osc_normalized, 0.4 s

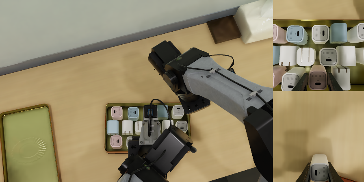R 312 -185 32, 1 -35 -94, -100 -5 1, 29. L 234 -27 40, 49 -14 -86, -27 -96 0, 36. Camera 111 41 838, 31 -9 -95, -28 -96 0

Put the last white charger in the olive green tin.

[-0.010, 0.000, 0.211, 0.006, -0.012, 0.001, 0.59, -0.005, 0.042, 0.217, 0.011, 0.011, -0.049, -0.30]
